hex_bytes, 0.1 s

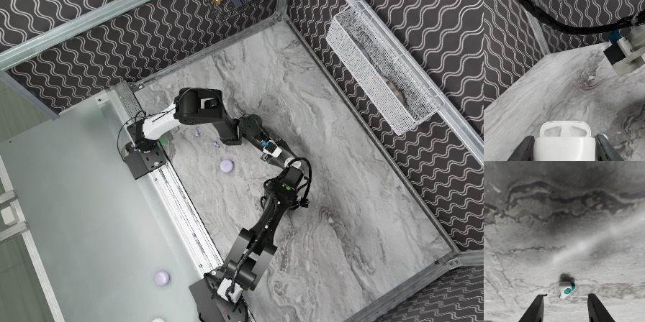R 96 1201 231, -11 99 12, -7 12 -99, 35. L 163 1155 362, 78 5 -62, -61 29 -74, 49. Camera 1238, 0 95 30, 100 0 0

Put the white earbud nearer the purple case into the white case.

7FC803823800800800991800800800800800800F03
